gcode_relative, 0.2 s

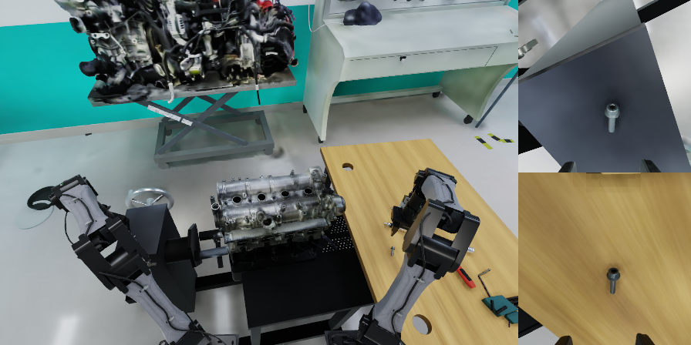R 303 -420 87, -13 7 -99, -43 -90 0, 39. L 309 505 141, 9 -10 -99, 33 94 -7, 40. Camera -111 52 871, 68 0 -74, -2 -100 -2

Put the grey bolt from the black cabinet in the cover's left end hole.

T1 G91 G1 X-4.1 Y0.7 Z-15.6 A0.1 B0.2 C0.0 S38.8
T2 G91 G1 X-2.7 Y-0.5 Z-15.3 A0.1 B-0.1 C-0.6 S39.0
